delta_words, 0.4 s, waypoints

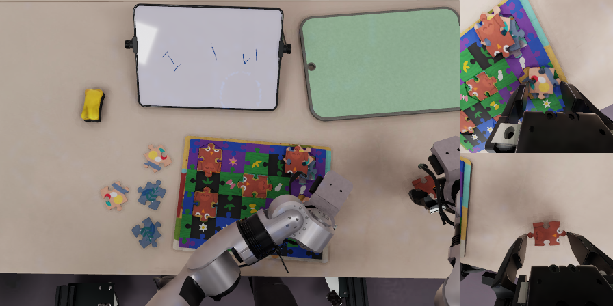R 369 813 134, -10 96 27, 95 1 31, 67. L 149 836 88, 16 96 24, 82 1 -57, 53. Camera 859, -1 97 24, 100 1 0

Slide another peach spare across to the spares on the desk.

R right 0 close 6 L right 1 near 1 tipaway 0 close 6
